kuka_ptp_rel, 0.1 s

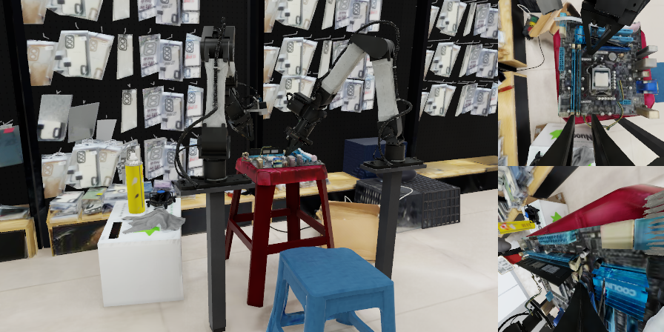R joints 36 101 47 -9 -17 59, 271 -52 465, 18 50 -85, -28 -80 -53, 0. L joints -23 112 80 -53 31 69, 312 80 529, -13 -50 -86, -99 10 9, 23. Camera -1019 617 784, 90 -36 -25, -37 -93 1

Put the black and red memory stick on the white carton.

L: PTP_REL {A1 -1.33, A2 0.66, A3 0.40, A4 1.09, A5 -0.38, A6 -1.62}
L: GRIP(24.2)
